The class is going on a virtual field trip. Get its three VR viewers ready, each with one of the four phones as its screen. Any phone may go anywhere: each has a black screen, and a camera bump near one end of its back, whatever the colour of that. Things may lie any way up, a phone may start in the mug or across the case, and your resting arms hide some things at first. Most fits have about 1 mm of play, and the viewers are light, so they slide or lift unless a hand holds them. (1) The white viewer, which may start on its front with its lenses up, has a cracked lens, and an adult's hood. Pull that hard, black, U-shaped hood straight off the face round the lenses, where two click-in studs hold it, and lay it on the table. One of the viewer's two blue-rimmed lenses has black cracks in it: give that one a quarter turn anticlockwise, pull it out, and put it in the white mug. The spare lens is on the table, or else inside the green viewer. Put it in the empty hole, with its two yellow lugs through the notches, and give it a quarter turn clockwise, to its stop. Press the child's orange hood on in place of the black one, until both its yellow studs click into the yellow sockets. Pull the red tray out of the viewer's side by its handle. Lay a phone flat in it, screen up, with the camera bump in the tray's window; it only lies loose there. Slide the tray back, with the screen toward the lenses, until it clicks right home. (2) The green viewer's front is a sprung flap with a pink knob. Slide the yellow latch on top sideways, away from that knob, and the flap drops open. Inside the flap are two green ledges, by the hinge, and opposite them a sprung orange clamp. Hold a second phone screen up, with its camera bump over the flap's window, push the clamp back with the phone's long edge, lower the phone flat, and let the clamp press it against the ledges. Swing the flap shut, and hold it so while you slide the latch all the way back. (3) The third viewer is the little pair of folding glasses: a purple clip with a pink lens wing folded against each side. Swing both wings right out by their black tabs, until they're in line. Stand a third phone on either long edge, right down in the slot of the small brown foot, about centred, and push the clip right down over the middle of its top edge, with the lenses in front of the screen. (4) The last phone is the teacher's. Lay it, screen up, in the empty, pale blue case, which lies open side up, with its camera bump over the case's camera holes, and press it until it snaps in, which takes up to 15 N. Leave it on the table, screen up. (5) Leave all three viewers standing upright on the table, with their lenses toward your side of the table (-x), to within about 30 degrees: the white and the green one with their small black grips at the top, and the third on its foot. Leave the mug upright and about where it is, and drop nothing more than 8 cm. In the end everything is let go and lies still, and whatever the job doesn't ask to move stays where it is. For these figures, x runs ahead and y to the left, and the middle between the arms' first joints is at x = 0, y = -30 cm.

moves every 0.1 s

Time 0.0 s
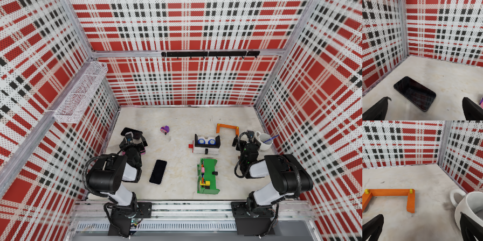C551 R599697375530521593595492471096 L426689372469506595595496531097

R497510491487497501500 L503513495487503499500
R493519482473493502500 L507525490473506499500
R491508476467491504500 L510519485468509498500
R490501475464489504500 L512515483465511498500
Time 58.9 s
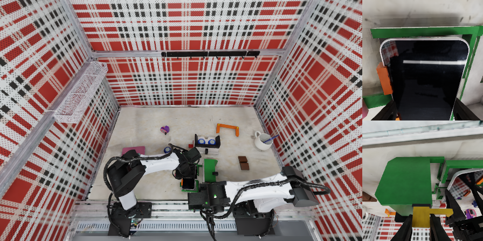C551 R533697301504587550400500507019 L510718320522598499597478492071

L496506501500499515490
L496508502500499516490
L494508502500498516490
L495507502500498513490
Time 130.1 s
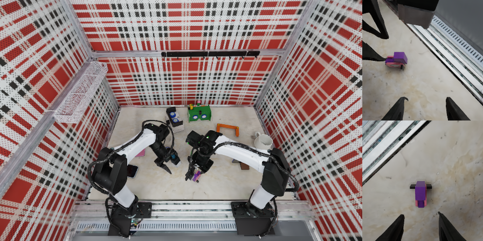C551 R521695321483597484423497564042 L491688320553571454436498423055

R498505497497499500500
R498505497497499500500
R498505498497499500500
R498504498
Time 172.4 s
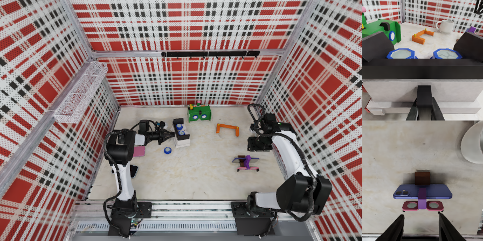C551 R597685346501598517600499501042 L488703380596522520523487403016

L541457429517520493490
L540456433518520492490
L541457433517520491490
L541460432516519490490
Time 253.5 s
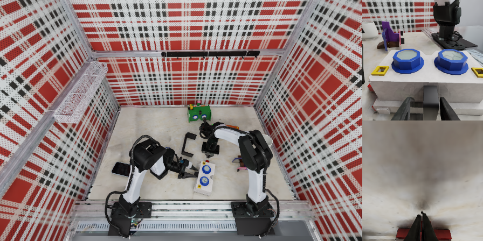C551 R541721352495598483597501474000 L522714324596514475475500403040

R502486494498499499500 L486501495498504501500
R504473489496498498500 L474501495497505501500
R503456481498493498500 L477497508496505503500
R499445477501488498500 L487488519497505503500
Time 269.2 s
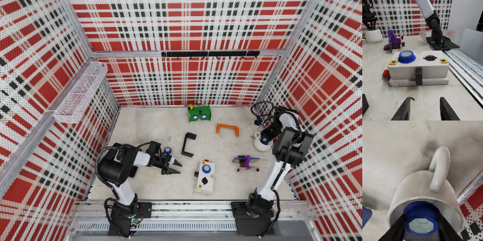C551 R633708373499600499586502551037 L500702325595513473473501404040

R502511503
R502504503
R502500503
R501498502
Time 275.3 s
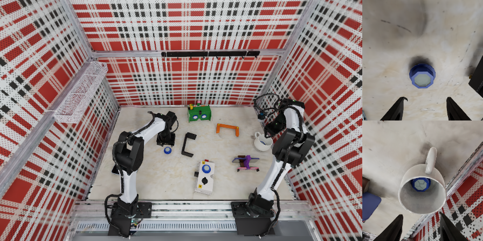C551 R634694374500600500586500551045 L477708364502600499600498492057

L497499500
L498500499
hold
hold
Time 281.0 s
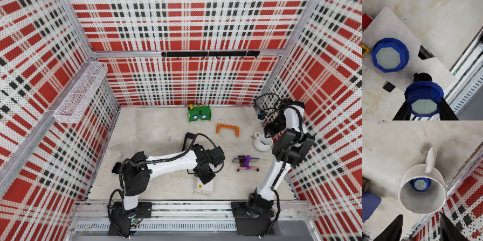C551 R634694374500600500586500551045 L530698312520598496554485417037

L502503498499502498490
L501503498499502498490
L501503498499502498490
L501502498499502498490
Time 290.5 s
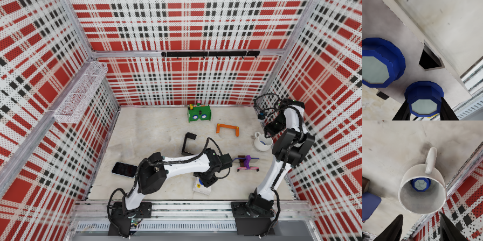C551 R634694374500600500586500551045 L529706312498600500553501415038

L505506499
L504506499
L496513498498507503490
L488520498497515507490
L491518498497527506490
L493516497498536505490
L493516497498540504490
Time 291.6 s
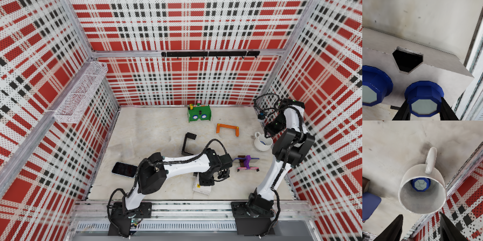C551 R634694374500600500586500551045 L528706312497600501499501400038

L494517498498543504490
L494517498498543504490
L494517498497542504490
L493517498497542503490
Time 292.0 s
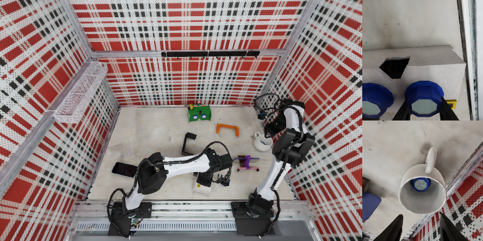C551 R634694374500600500586500551045 L529706312497600501463500407038

L493517498497543503490
L493517498497543503490
L493517497497543504490
L493517497497542504490
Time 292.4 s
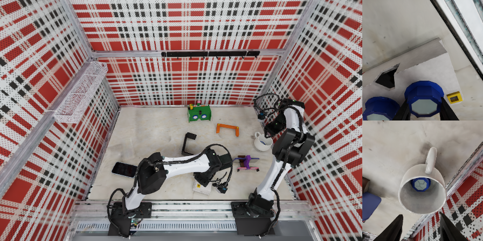C551 R634694374500600500586500551045 L529706313498600501431500427038

L493517497497541504490
L494516498497535503490
L495514498497530503490
L497510499498519501490
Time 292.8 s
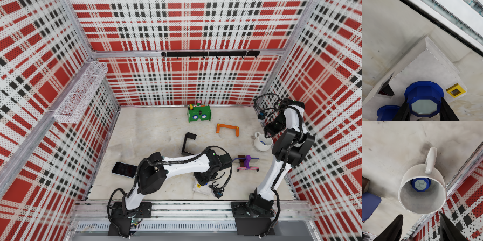C551 R634694374500600500586500551045 L529706313498600502413499451038

L498505499499511500490
L499502500499506499490
L499500500500505499490
L499500500500505499490
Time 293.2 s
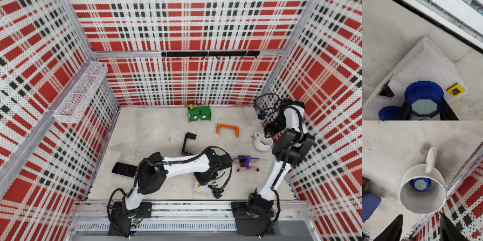C551 R634694374500600500586500551045 L529706313498600502412499453038

L499500500500505499490
L499500500500505499490
L499500500500505499490
L498500500500504499490
L498500500499504499490
L499500500499504499490
L498500500500504499490
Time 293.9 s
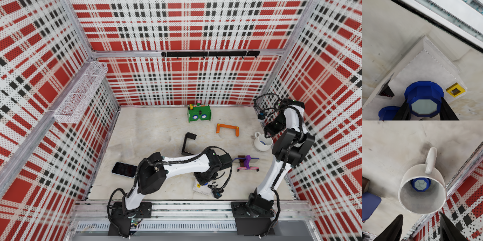C551 R634694374500600500586500551045 L529706313499600502411499454038

L498500499499503499490
L498500499499503499490
L498500500499503499490
L498500499499503499523
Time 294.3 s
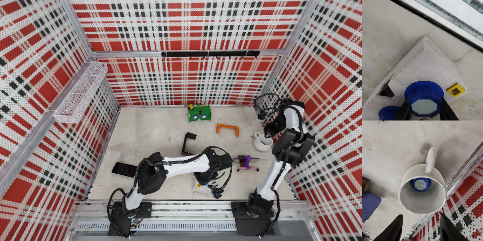C551 R634694374500600500586500551045 L529706313499600502411500455041

L498500499499503499523
L498499499499502499516
L498497499
L498497498
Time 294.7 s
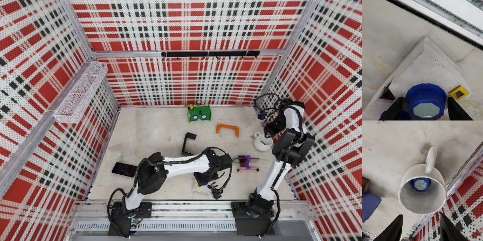C551 R634694374500600500586500551045 L530707313500600502409501458059

L498496498
R490495513511508502500 L493488496499499502500
R481490527522515503500 L488480494498499504500
R471486533530523504500 L488468494498499504500
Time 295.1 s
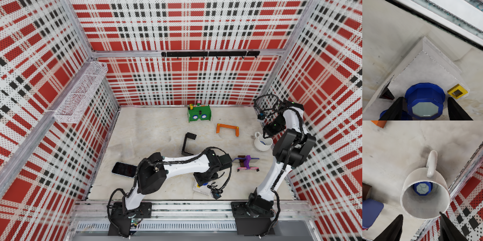C551 R631695375499600506590498544045 L529706313498600501409499458059

R465479541537526504500 L490458496498499503500
R464482543539528504500 L500458500500499498500
R467487543539529504500 L505464501501499496500
R469494544539530505500 L502475500501499497500
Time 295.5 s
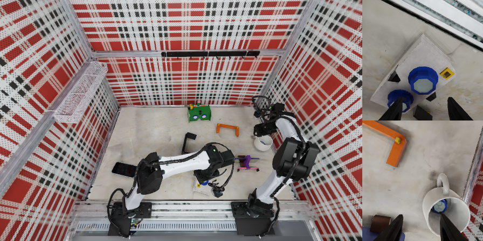C551 R617694379501594533598492519045 L529698313499600501409499458059

R470497545540531505500 L501483500
R471501545541531505500 L499487500
R472503545542531505500 L500487501
R474509543538526504500 L501487501
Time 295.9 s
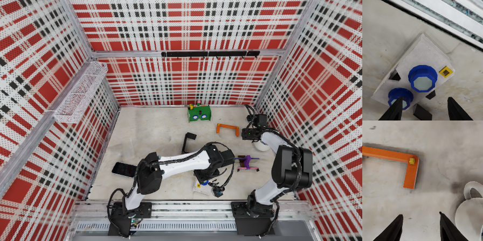C551 R603705383508584554600495493045 L529697312498600501409499458059

R475513541534522504500 L501487500
R487507537524514502500 L501489500
R497506531514508501500 L501492500
R505497525510505500500 L500495501
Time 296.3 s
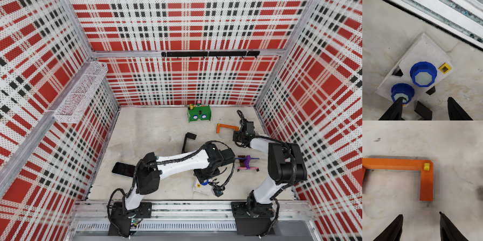C551 R595713388511577563599499483045 L529694313500600501409501458059

R507492520509504499500
R506488519509503499500
R506489518509503499500
R506490516508502499500
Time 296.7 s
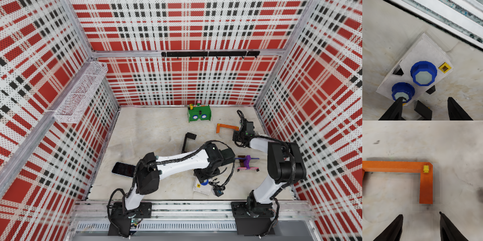C551 R595713389512575565598499483045 L529694313500600501409501458059

R506490516508502499500
R505491514506502499500
R505492511505502499500
R503493508504501499500
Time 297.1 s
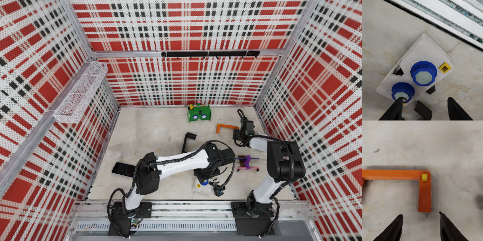C551 R597712392514572568598499481045 L529694313500600501410501457059

R502495504
R501498502
hold
hold
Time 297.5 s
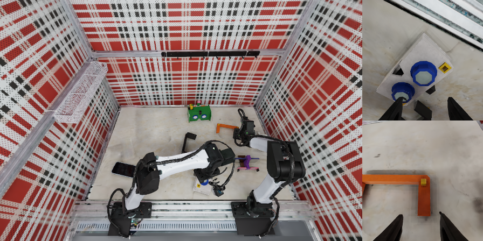C551 R597711393514571569598499480045 L529694313500600501410501457059

hold
R501505504
R502509509500499501500
R503514515
R503516517
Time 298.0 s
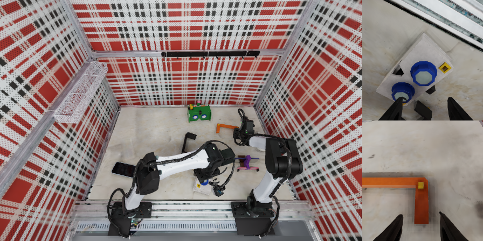C551 R599714396515571568598499479045 L529694313500600501410501457059

R502516518
R501514519
R500510515501498501500
R498507511
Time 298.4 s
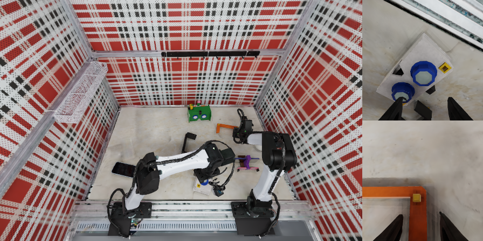C551 R601719401516572568598499478045 L529694313500600501410501457059

R497503506
R496501503
R496501501
R496501501
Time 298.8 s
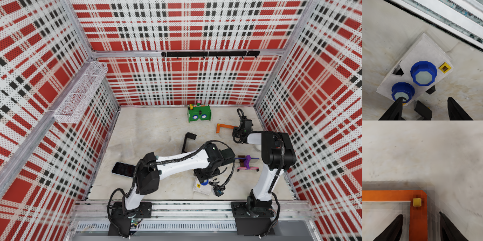C551 R601719402516571569598499478045 L529694313500600501410501457059

R496501500
R496501500
R496502500
R497501500
hold
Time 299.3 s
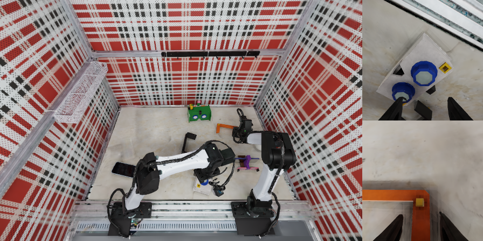C551 R600719402514571569598500480045 L529694313500600501410501457059

hold
hold
hold
R500501499500501500465
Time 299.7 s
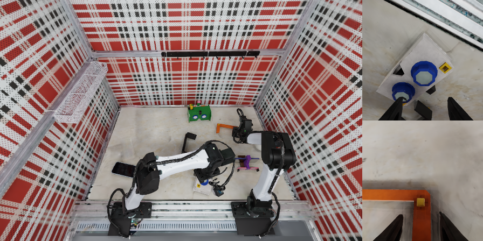C551 R600719402513571569598500480037 L529694313500600501410501457059

R500501500500501499465
R500501499500501500481
R500501499500501500489
R500501499500501500489
R500501499500500499489
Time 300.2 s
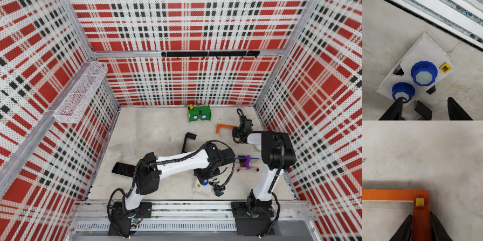C551 R600719402514571569598500480021 L529694313500600501410501457059

R496493493496500501490 L502494500497493491485
R493485487493500503490 L504488501494486481485
R475474474488498511490 L495480502491478474492
R458464461484495519490 L490470507490473469500
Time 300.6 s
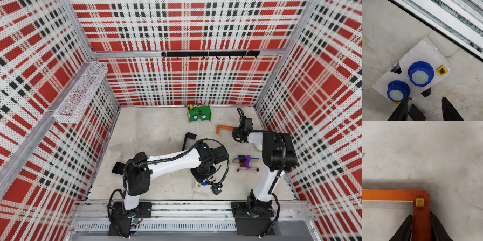C551 R598718398511577563598502480021 L526692312513599497417509445045

R439456456484493526490 L488468510489471467500
R429453455484491530490 L488470509489472468500
R426457452483491531490 L489474509488472469500
R426463448481491532490 L489475509488472469500
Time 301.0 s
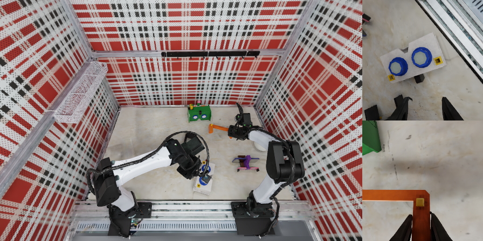C551 R579706388487584552596523486021 L516685315541591496442522422045

R427464446480491532490 L489473510488472468500
R427460447481491532490 L488471510489472468500
R426456448482491532490 L488470511489473468500
R426453449482491533490 L488470512489473468500
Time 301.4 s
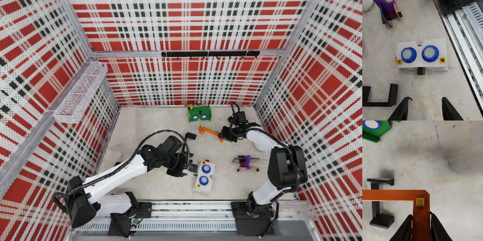C551 R558698375461585535588546488021 L507679317564576504476525406045

R426452449482491534490 L487470513489473468500
R427451449482490534490 L486469514490472468500
R427450450482490534490 L484469514490472468500
R426448451483490535490 L483468516490472468500
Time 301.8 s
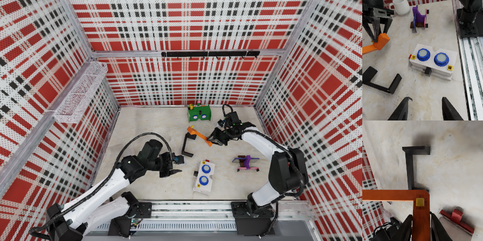C551 R537690363436575517574566485021 L498674319579558520513516402045

R427444451483490535490 L481468518490471468500
R428442453484489536490 L479469519491470468500
R430442451483489536490 L477469519491470468500
R432445450482488535490 L475469520492469468500
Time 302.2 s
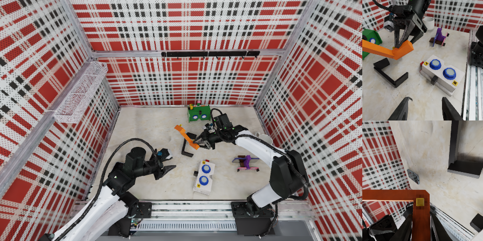C551 R514679351417555501554582478021 L490668322583538540544498410045

R437449450483488532490 L473469522492468468500
R441451451485487531490 L471469522493467468500
R458460460490489524490 L468469524493466468500
R473468468494490517490 L464468525494464468500
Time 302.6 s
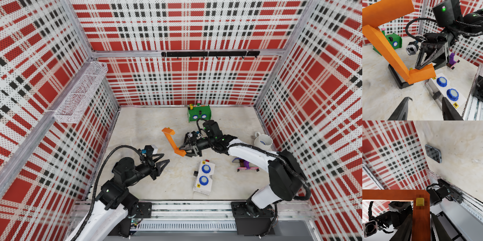C551 R497673338407534486537587468021 L481662326575520562566475429045

R488474481498493512490 L469467525496468470500
R496481487500495508490 L475468525497472472500
R500487490500496506490 L491477521500483482500
R501489489501496504490 L502483519503492490500
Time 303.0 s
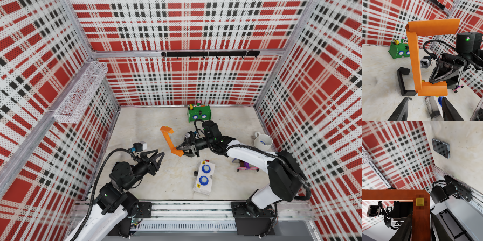C551 R494670337406529485533588467021 L476658330563511576572457446045

R501490489501495504490 L504487515504496494500
R501490489501495504490 L503488511505497496500
R501490490502496504490 L500485507506497495500
R501491492502497503490 L499483506507497495500
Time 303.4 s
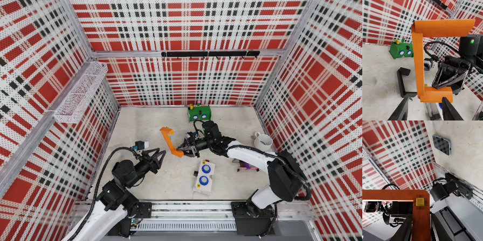C551 R494669335405527482532589467021 L477658332563512577573456448045

R501491495502498502490 L499485505506497496500
R501493498 L499486505506498496500
R501497500 L500487504505498497500
L500490503504499497500
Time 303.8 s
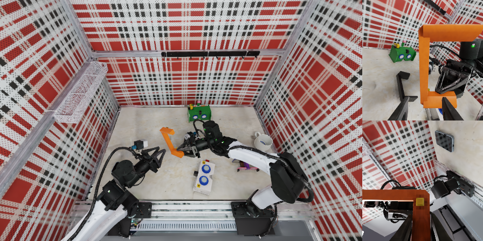C551 R495667334405526481531590469021 L477656333562508578573456447045

L500493502503499498500
L500496501
hold
hold
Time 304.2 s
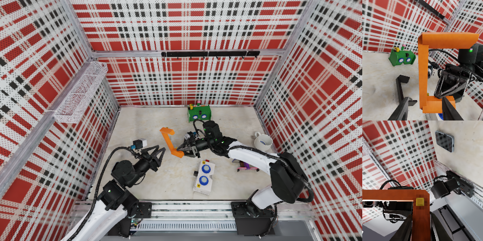C551 R495667334405526481531590469021 L477654333561505579572456447045

hold
L501502500
hold
hold
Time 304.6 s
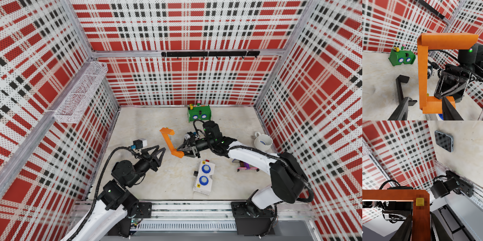C551 R495667334405526481531590469021 L477654334561505579572456447045

hold
R499499502
R499499502
R499499502
R499499502
hold
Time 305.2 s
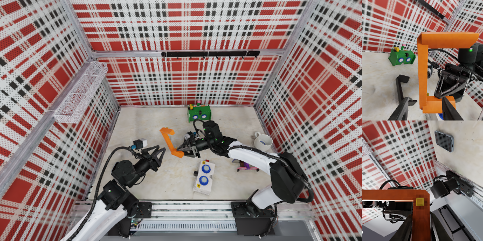C551 R495667334405526481531590469021 L477654334561505579572456447045

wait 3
L501499502
L503498504
L504497506
L505494507
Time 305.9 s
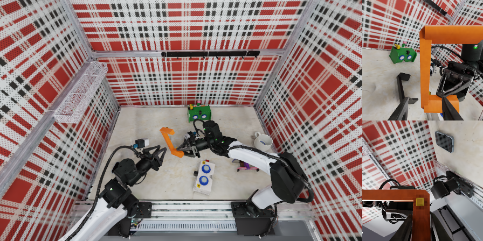C551 R495667334405526481531590469021 L478657335561508579573456448045

L505490508503500498500
L505488508504500497500
L506487508504500497500
L506487508504500497500
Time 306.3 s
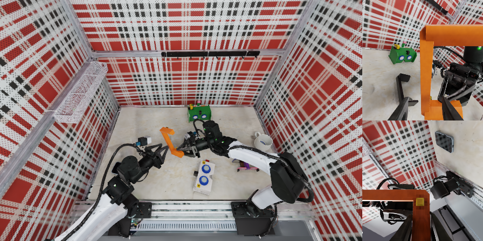C551 R495667334405526481531590469021 L480657338561509579573456448045

L506488508503500498500
L505488508503500498500
L505487508503500497500
L505485507504500497500
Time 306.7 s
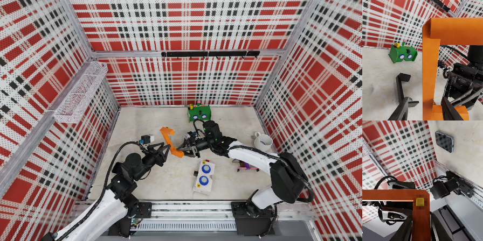C551 R495667334405526481531590469021 L482659340561511578574456449045

L505484507504500497500
L505484507504500497500
L504485506504500497500
L503485504504500497500
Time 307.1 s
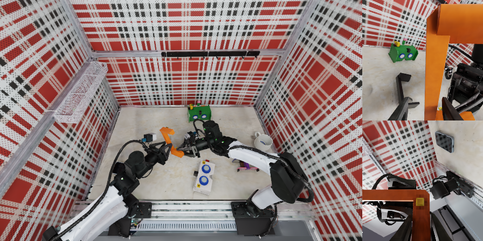C551 R495667334405526481531590469021 L484660343561512578574456449045

L501483502504500497500
L500482501504500497500
L500483500504500497500
L500483500504500497500
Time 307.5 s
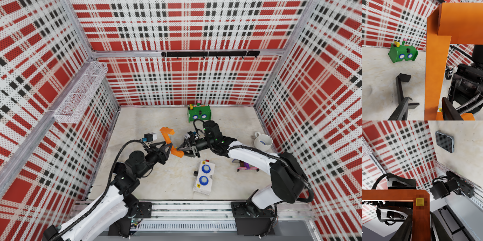C551 R495667334405526481531590469021 L484660343561512578574456449045

L500483500504500497500
L500484500504500498500
L500487500503500498500
L500492500
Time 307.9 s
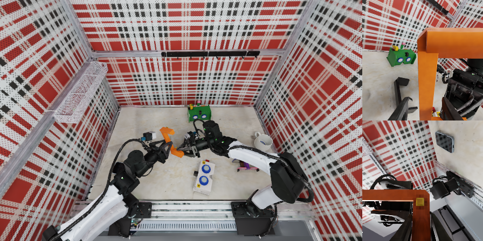C551 R495667334405526481531590469021 L484656343561508579573456448045

L500497500
hold
hold
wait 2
L500501500500500500461
